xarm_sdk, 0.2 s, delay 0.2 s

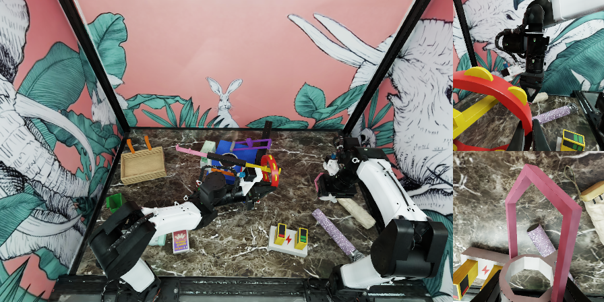R 280 -304 157, 8 8 -99, -3 -100 -8, 53. L 247 -85 262, 18 -98 5, -98 -19 -2, 8. Camera -122 55 888, 63 0 -77, 0 -100 1
right.set_servo_cartesian([279.6, -303.8, 156.7, -175.4, -4.7, -2.2])
right.set_gripper_position(474)
left.set_servo_cartesian([247.5, -85.1, 262.1, -22.0, -86.8, 122.7])
left.set_gripper_position(71)

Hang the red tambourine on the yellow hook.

right.set_servo_cartesian([279.6, -303.8, 156.8, -175.4, -4.7, -2.2])
right.set_gripper_position(381)
left.set_servo_cartesian([239.1, -88.9, 267.7, -31.3, -85.7, 129.5])
left.set_gripper_position(0)
